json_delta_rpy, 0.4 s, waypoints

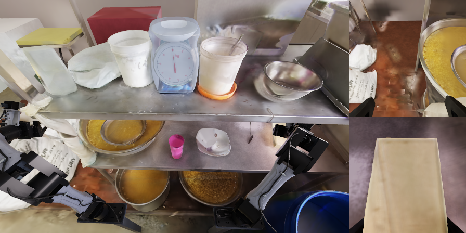R 452 -667 57, 68 -20 -71, -30 -95 -2, 76. L 273 584 324, 85 1 -53, 0 -100 -1, 92. Camera -117 -51 810, 67 4 -74, 4 -100 -3

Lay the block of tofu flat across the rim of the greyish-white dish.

{"right": {"position": {"x": 7.5, "y": -4.3, "z": 8.2}, "rotation": {"roll": -1.4, "pitch": -1.6, "yaw": 0.6}, "grip": 0.80}, "left": {"position": {"x": 0.0, "y": -0.2, "z": 0.2}}}
